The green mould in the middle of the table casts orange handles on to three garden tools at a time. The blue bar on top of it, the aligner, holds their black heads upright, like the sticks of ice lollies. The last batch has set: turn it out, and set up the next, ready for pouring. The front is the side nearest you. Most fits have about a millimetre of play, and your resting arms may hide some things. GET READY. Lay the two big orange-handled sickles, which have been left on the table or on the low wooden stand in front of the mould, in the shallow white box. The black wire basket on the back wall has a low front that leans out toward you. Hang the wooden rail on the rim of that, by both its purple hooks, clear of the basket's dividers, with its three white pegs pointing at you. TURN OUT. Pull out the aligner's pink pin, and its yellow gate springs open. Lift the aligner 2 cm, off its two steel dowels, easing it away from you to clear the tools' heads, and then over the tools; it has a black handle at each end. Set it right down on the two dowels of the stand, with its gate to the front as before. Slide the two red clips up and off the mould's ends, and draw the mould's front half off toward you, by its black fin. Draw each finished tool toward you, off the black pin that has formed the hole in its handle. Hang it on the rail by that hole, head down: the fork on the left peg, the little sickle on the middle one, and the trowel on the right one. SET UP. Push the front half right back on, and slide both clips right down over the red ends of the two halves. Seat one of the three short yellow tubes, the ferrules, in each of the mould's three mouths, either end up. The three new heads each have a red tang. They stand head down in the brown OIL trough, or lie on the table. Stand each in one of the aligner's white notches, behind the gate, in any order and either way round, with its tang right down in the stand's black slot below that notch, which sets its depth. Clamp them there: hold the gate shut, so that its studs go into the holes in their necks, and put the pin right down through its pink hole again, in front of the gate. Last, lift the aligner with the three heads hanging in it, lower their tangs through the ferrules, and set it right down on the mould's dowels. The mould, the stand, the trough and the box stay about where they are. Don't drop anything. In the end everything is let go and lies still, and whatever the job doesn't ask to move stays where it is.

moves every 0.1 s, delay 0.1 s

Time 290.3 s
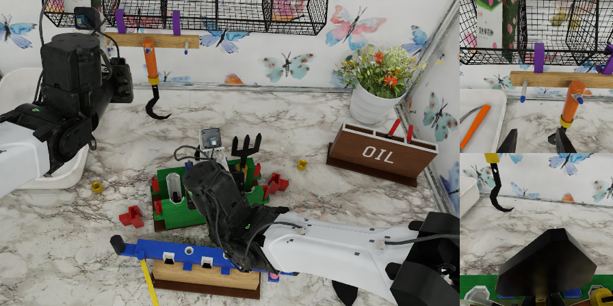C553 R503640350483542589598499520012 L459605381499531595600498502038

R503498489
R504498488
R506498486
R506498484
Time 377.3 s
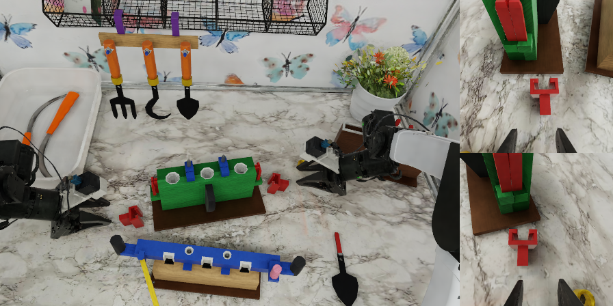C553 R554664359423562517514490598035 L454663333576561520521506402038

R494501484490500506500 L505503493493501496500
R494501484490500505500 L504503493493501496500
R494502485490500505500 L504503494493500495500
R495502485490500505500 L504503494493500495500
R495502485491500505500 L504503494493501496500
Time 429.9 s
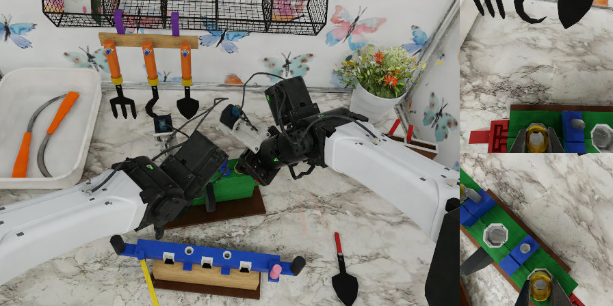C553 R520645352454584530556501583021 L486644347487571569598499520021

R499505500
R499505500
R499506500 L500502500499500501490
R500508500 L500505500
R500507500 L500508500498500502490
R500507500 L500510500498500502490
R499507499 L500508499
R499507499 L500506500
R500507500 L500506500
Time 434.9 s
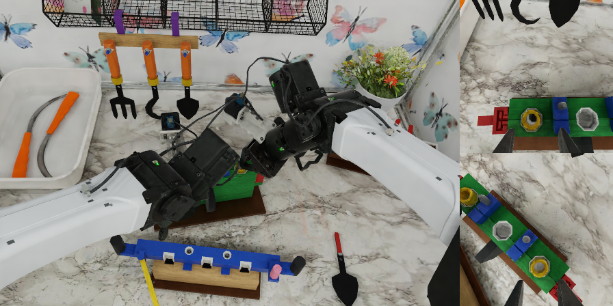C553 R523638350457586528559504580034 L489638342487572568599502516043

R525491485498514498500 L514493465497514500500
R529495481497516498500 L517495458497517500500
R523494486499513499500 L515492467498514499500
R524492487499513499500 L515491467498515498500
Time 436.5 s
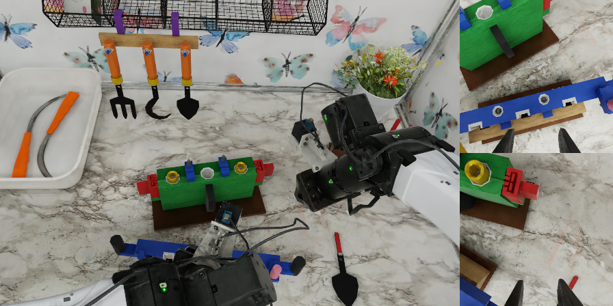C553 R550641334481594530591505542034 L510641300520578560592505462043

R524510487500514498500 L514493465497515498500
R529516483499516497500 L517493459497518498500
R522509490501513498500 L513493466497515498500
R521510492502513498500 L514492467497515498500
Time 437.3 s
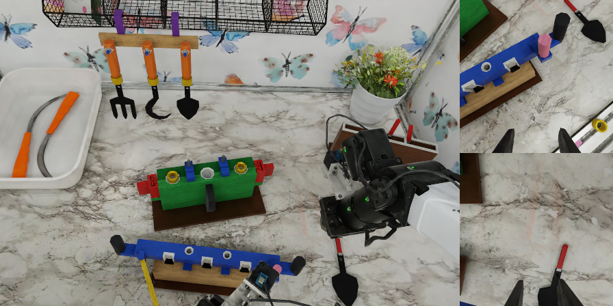C553 R564653324493597524599503517034 L519643280534580549579505439043

R522517494503513498500 L520493465496516498500
R527524489502516497500 L523494459496518498500
R521517492502512497500 L521493466496515498500
R513506500504508498500 L521496467496515498500
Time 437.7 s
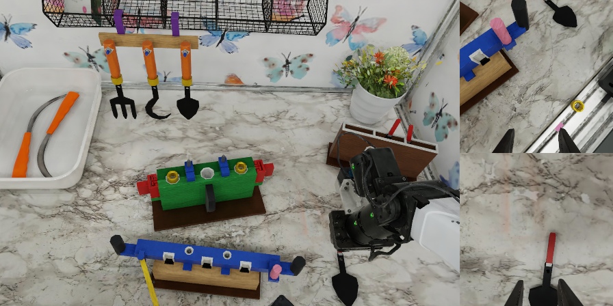C553 R571661319498598520600501504034 L523644270539581543570504428043

R506497506506504499500 L523499465496515497500
R504496505506502499500 L525501462496517497500
R503496503505502499500 L525511467496515497500
R503497502504502499500 L522515479497511497500
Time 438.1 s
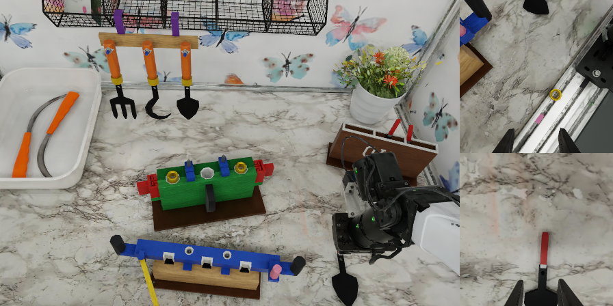C553 R572662320499598521600501501034 L528647260543583536560503420043

R503497501504502499500 L519518488497508496500
R503497501504501499500 L513513492498506497500
R503497501504501499500 L509512494498505497500
R503497501504501499500 L510509495498504497500
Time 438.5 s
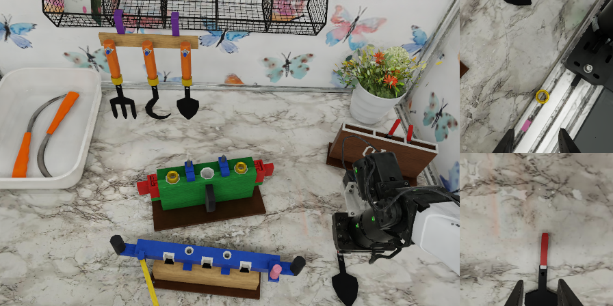C553 R572662320499598522600501500034 L532654258545583533556502417043

R503497500503501499500 L509509496498504497500
R503497500503501499500 L507510496498504498500
R503497500503501499500 L506508496498504498500
R503497500503501499500 L506506496498503498500
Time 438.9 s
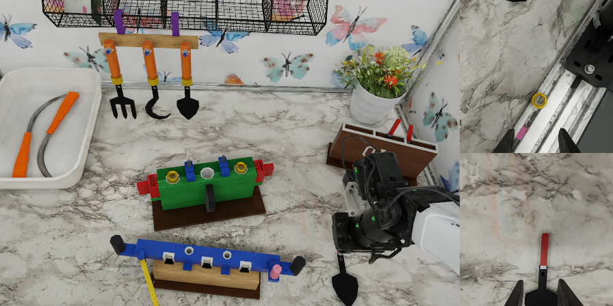C553 R572661320499598522600501500034 L533658257546583532556502417043

R503497500503501499500 L506505496498503498500
R503498500503501499500 L505506497498503499500
R503499500 L504506497498503499500
R502500501 L504503497498503499500
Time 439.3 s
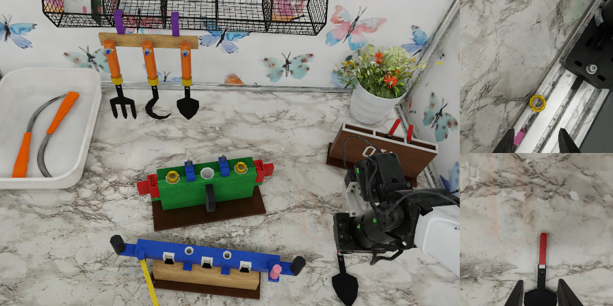C553 R572661320500597524600500500034 L534661257547582532555501417043

L503500497498503499500
L503498497498503499500
L503498497498503499500
L502498497498503499500
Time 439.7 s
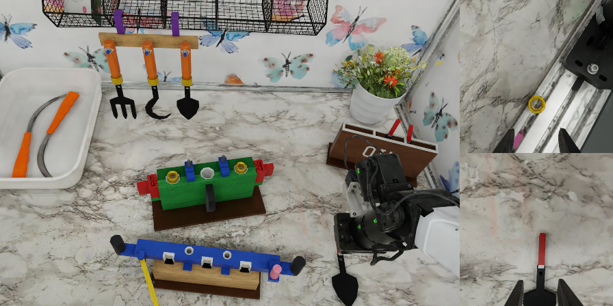C553 R573661320500597524600500500034 L534661257547582532555501417043

L502498497498503499500
L502498497498503499500
L502498497498503500500
L502498497498503500500
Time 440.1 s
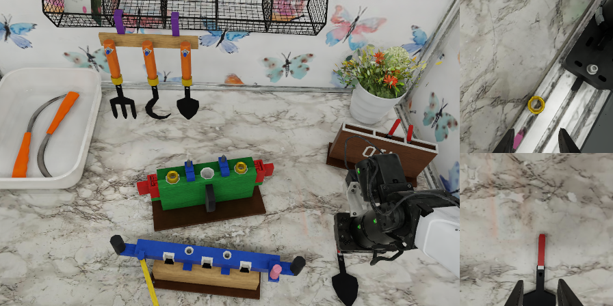C553 R573661320500597525600500500034 L534662257547582532555501417043

L502498497498503500500
L502498498498503500500
L502498498499503500500
L502498498499503500500
L502498498498503500500
L502498498498503500500
L502498498498503499500
L502498498499503499500
L502498498499503499500
L501498498499503500500
L501498498
L501498498
L501498498
L501497498
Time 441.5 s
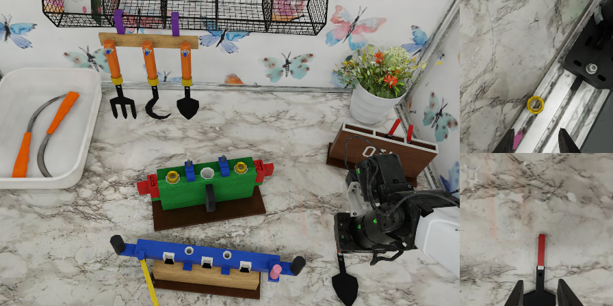C553 R573661320500597525600500500034 L534662257548582532555501416043

L501498498
L501498499
L501497499
L501497500
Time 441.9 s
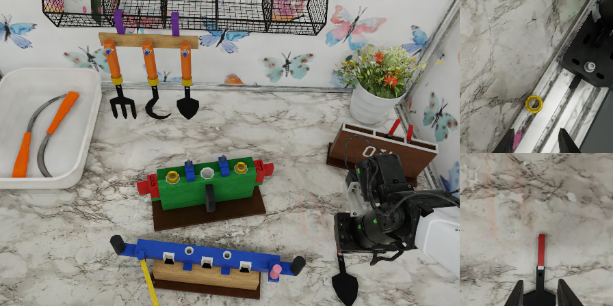C553 R573661320500597525600500500034 L534662257548582531553501415043

L505503503499500499493
L508509506499500499493
L510514508499500499495
L511514507
L511510505
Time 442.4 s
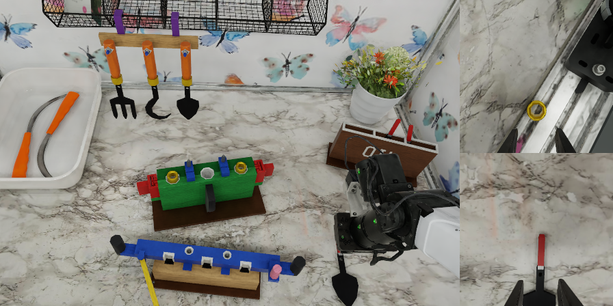C553 R573661320500597525600500500034 L535665258547583531554501416037

L509504503499502498500
L509502502499502498500
L509502503499501498500
L509504503
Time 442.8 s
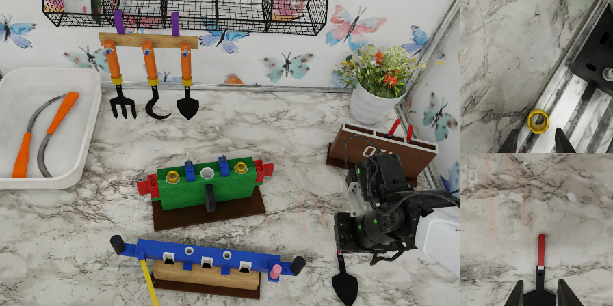C553 R573661320500597525600500500034 L537668260547583531554501416037

L509504503
L510503503499501497500
L510499502499501497500
L509497501499501497500
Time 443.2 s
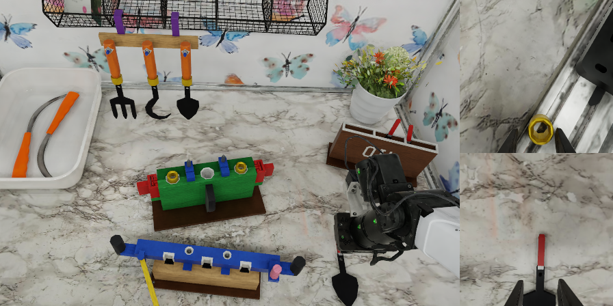C553 R573661320500597525600500500034 L538671261546583531554501416037

L507496501
L506496501
L506496501
L506497500
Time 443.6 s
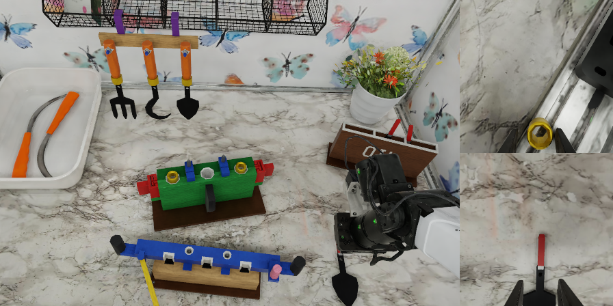C553 R573661320500597525600500500034 L538671261547583531553501415037

L505497500
L505497500
L505497500
L505497500
L505497500
L505497500
L505497500
L505497500
L504497500
L504497500
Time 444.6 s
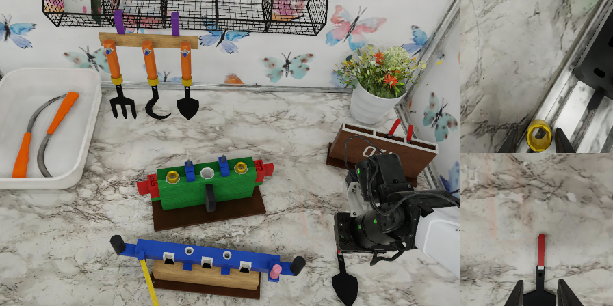C553 R573661320500597525600500500034 L538671261547583530553500415037

L504496500
L504496500
L503497500
L503497500
L503497500
L503497500
L503497500
L503497500
L503497500
L503497500
L502498500
hold
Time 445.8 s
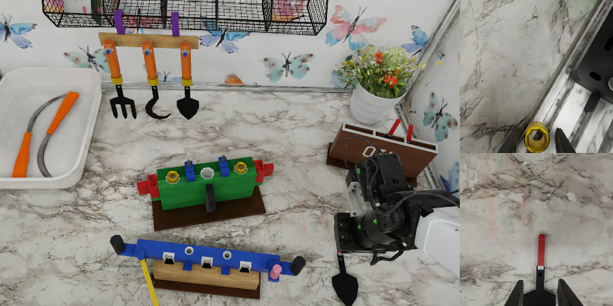C553 R573661320500597525600500500034 L539671261548582530553500415037

hold
hold
L500500500500500500464
L500500500500500500464
L500500500500500500480
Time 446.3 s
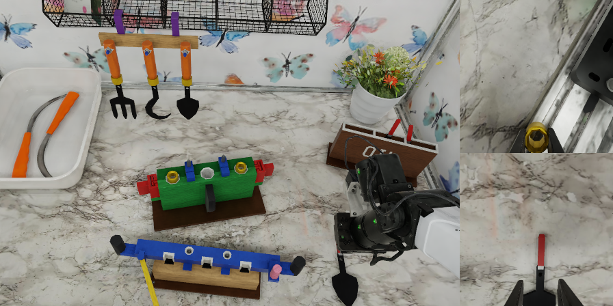C553 R573661320500597525600500500034 L539670261548582530553499415022

L500500501500500500480
L500500501500500500480
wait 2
L499485500
L499470500
L497453503500498500490
L495438507500497499490
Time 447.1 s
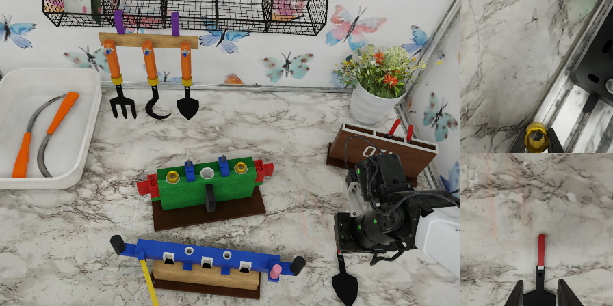C553 R573661320500597525600500500034 L540668261547583530553500415022

L487432522500491498490
L479436535500486500490
L470446548500481502490
L466453554500477504490
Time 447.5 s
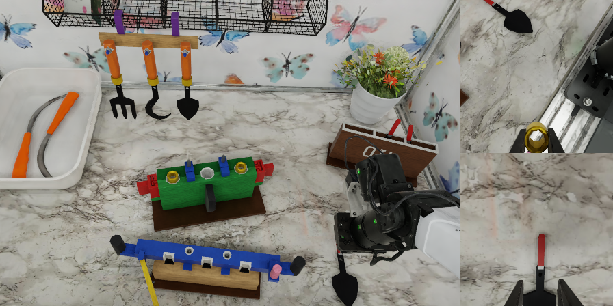C553 R573661320500597525600500500034 L540649268548581533559497419022

L466461550500477503490
L468466544501479503490
L470469538501481502490
L476475527501486501490
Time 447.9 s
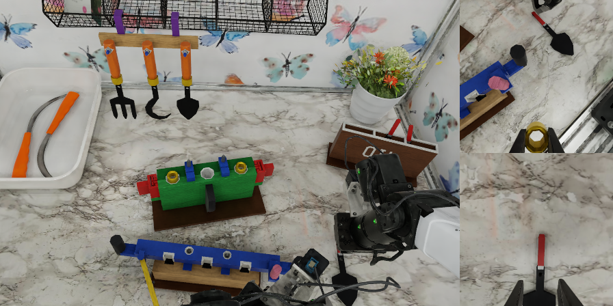C553 R573661320500597525600500500034 L533639284539583541574498433022

L477477529501485500490
L476478533502483500490
L474477539502481500490
L479480530502485499490
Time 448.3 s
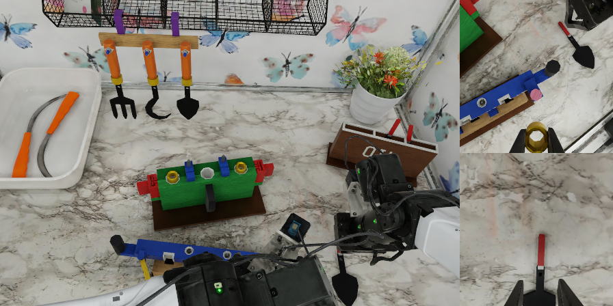C553 R573661320500597525600500500034 L528634294532583545583499444022

L479488530502484500490
L478494531501484501490
L477494538502481501490
L476496544502479502490
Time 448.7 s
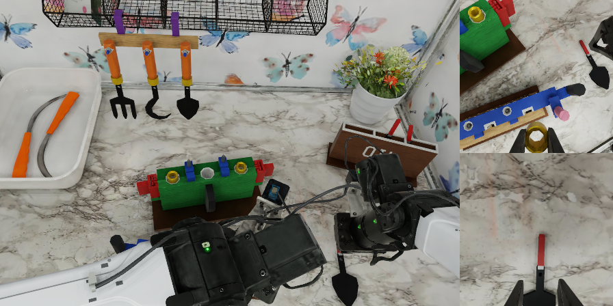C553 R573661320500597525600500500034 L524631304527583549590497456022

L476499544502479502490
L477501541501480502490
L476501541501480502490
L476499541501480502490
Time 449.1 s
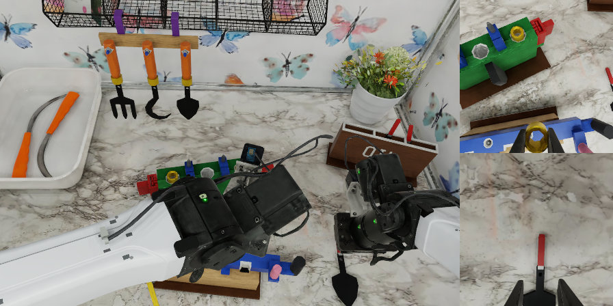C553 R573661320500597525600500500034 L518631319517583553597497474022

L476499541501480502490
L475500540501479502490
L475500540501479503490
L475501538501479503490
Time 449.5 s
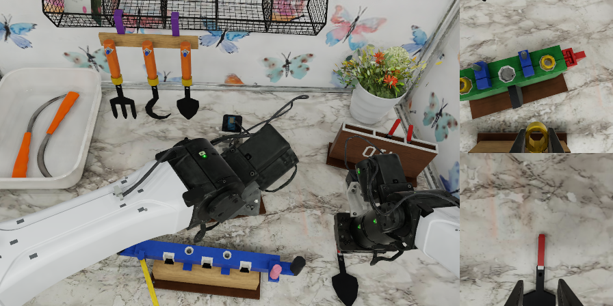C553 R573661320500597525600500500034 L513631333507583555600497492022

L475504537501480503490
L474507533501481504490
L477508528500483504490
L482512517500487504490
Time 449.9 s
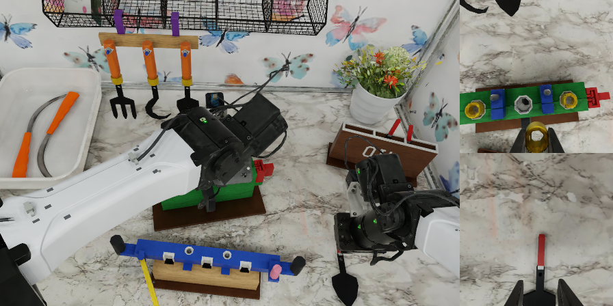C553 R573661320500597525600500500034 L508633346497583556599497510022

L487515507500491503490
L489516501501494503490
L491513499501496503490
L492512500502496503490
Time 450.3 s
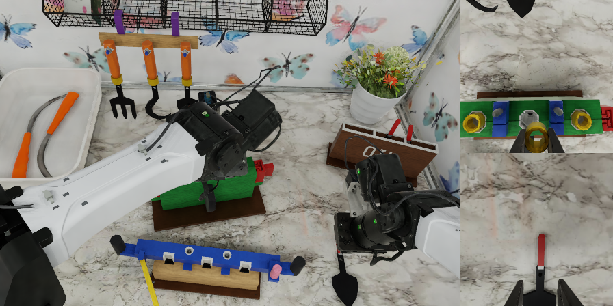C553 R573661320500597525600500500034 L505637349493584554599498517022

L494508501502496502490
L494509501502496502490
L493510500502497503490
L492512500502497503490
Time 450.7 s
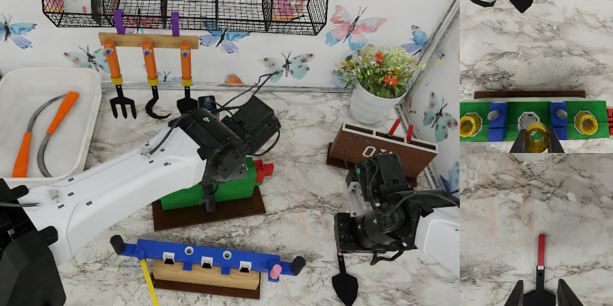C553 R573661320500597525600500500034 L505640350493583555598497517022

L492512499502497503490
L493507500502497503490
L493502500502497502490
L494499500502497502490
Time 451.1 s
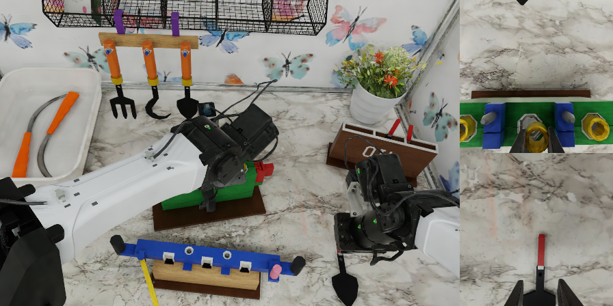C553 R573661320500597525600500500034 L505643349492584554598498517022

L493500500502497502490
L493500499502497503490
L493500499502497503490
L492500499502497503490
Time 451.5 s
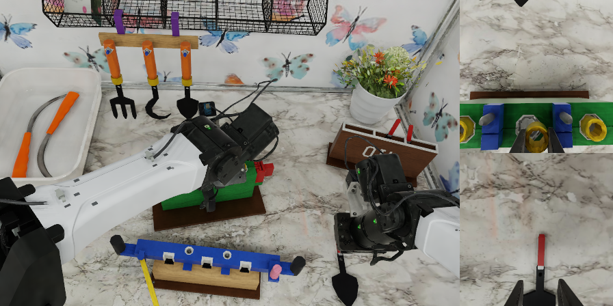C553 R573661320500597525600500500034 L505643350493583555598497517022

L492500499501497503490
L492500499501497503490
L492500499501497503490
L492500499501497503490
L492500499501497503490
L493500498501497503490
L494501498501498502490
L495501498
L497501498
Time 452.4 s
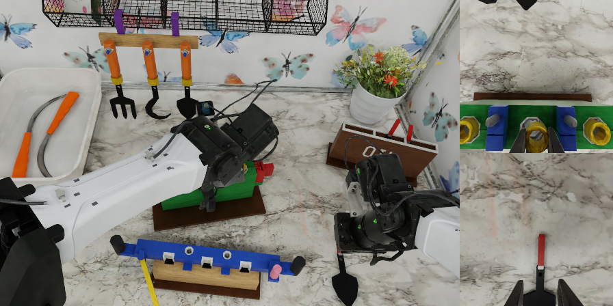C553 R573661320500597525600500500034 L504643350490583556598499519022

L498499498
L499498499
L499498499
L499498499
L499498499
L499498499
L499498499
L499498499
L500497499
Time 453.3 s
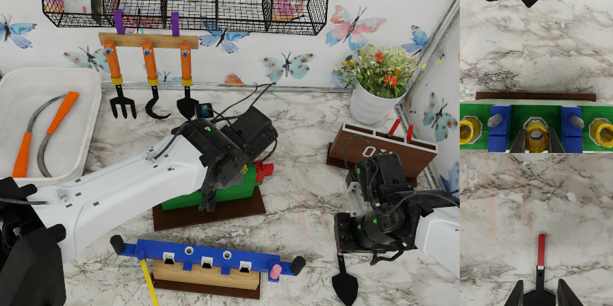C553 R573661320500597525600500500034 L503644350489583555598500520022

L500497499
L501496500
L501496500
L501495500
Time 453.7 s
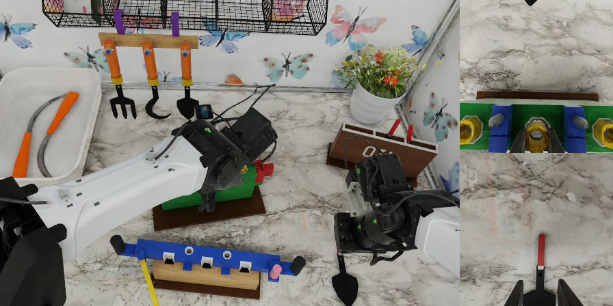C553 R573661320500597525600500500034 L503644349488583555598501520022

L501495500
R501509502500500500493 L501497500
R501517504500501500493 L501500501501499499490
R502523506
R501524508 L501498501
R501520510 L502498501
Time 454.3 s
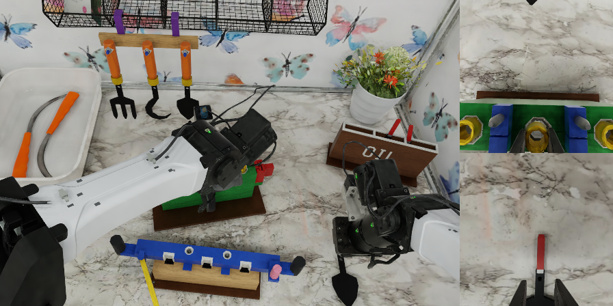C553 R573665320501597523600500499028 L503645349488583555598501521022

R500512510 L502498500
R500510510 L502498500
R500510509 L502498500
R500512506 L502498500
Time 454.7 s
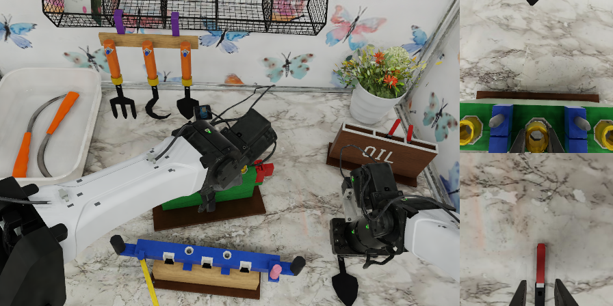C553 R573669321501597524600500498028 L503645350488583555598500521022

R501513505500501500500 L502498500
R501512505 L502498500
R501511506 L502498500
R500509505 L502498500
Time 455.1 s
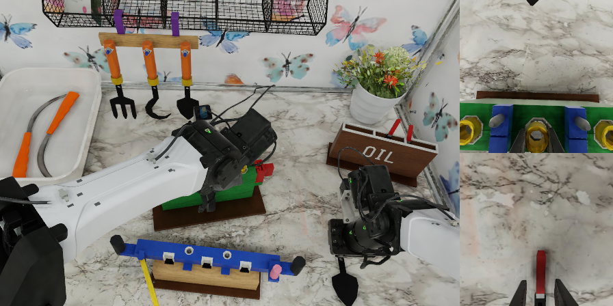C553 R574672322501597524600500498028 L503645350488583555598500521022

R500506504 L501498500
R500505503
R500505502
R500505501
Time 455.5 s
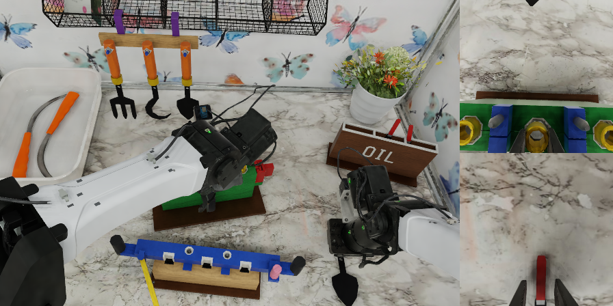C553 R574672323501597525600500498028 L503645350488583555598500521022

R500505501
R500505501
R500505501
R500504501
R500504501
R500505501
R500505501
R500505501
R500505501
R500504501
R500504501
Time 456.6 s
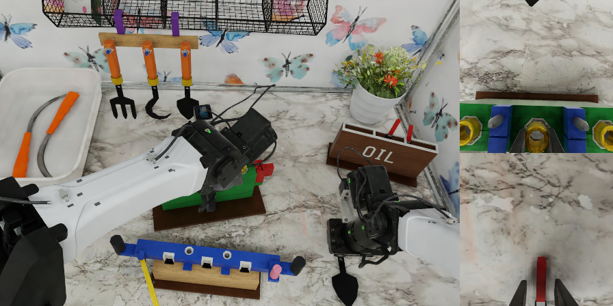C553 R574673323501597525600500498028 L503645350488582555598500521022

R500502501
hold
hold
hold
L500502500
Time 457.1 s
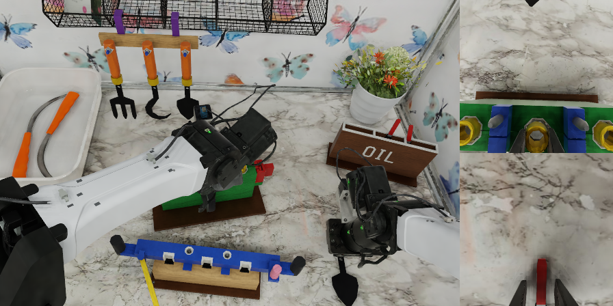C553 R574673323501597525600500498028 L503644350488582555598500521022

L500505500499500501490
L500508500
L500510500499500502490
L501510500
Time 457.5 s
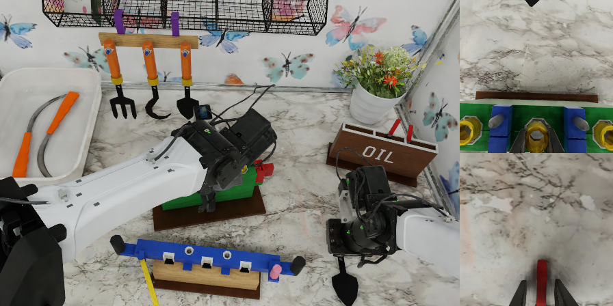C553 R574674323501597525600500498028 L503645350488582556598500521022

L500509500
L500509501
L500509501
L500509501
L500509501
L500509501
L500509501
L500509500
L500508500
L500509500
L500509500
L500508500
L500509500
L500509500
L500509500
L500508500
L500509500
L500508500
L500507500
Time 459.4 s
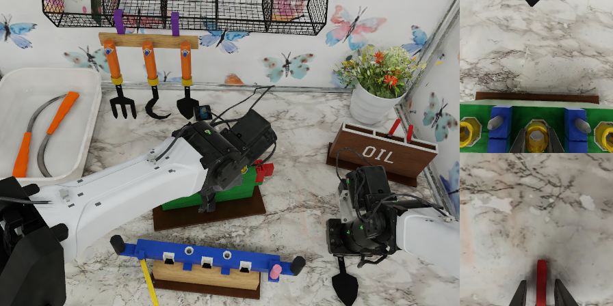C553 R574674323501597525600500498028 L503645350488582556598500521022

L500506500
L500506500
L500506500
L500505500
L500505500
L500507500498500502490
L500509500
L500508500
L500508499
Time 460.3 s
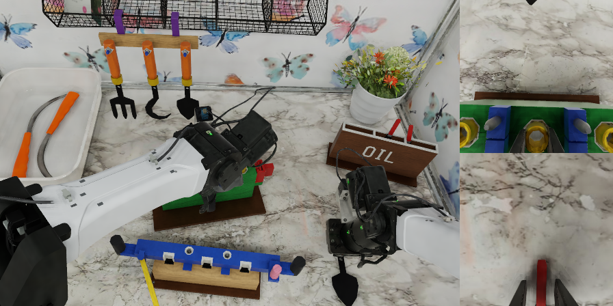C553 R574674323501597525600500498028 L503646350488582556598501521022

L500506499
L500506499
L500506499
L500506499
L500505499
L499506499
L500505499
L500506499
L500506499
L500506499
L500505499
L500505499
L499505499
L500505499
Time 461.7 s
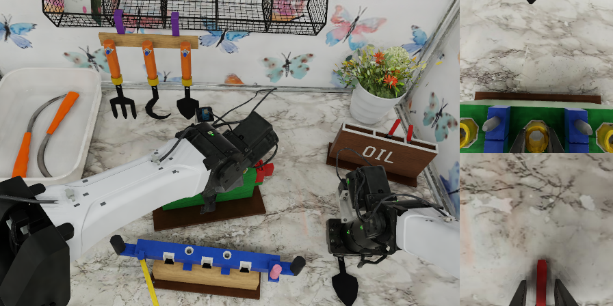C553 R574674323501597525600500498028 L503646350487582555598501521022

L500505499
L500505499
L500505499
L500505499
L500505499
L500505499
L500505499
L500505499
L500505499
L500505499
R500501500500500500471 L500505499499501500514
R500501500500500500471 L500505499499501500510
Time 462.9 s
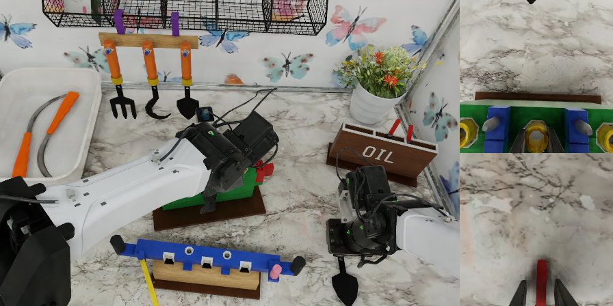C553 R574674323501597525600500498019 L503646350487582555598502521022

R500501500500500500490 L500505499499501500508
R500501500500500500492 L501505498
R500488500500500500492 L501494496
R500475500500500500492 L501483495
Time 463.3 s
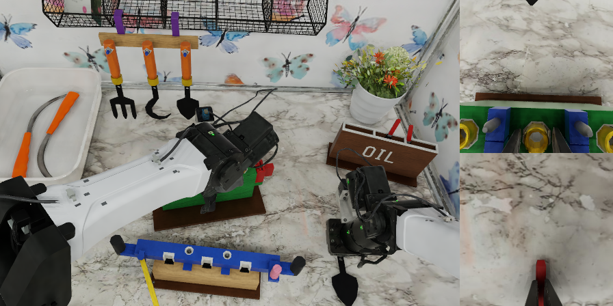C553 R574674323501597525600500498008 L503646350486582556598502521031

R499461500 L501471493
R498449502 L501460493
R493447499499502504492 L499462493501504499523
R487450493494503507492 L498471491503507500523
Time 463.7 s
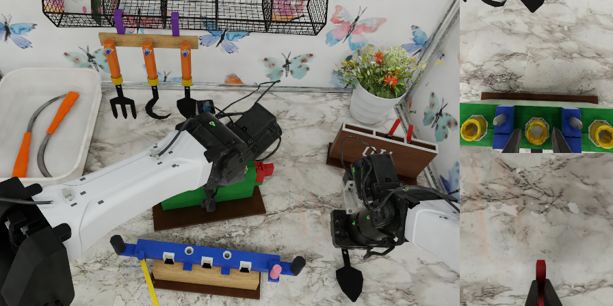C553 R574664325501597526600500497008 L503641350486582555598503521036

R485461489492503508492 L496481489503509501513
R476465483488504512492 L497473489507513499500
R469466480486506515492 L500460492511517496500
R470471482487505514492 L502455496513516495500
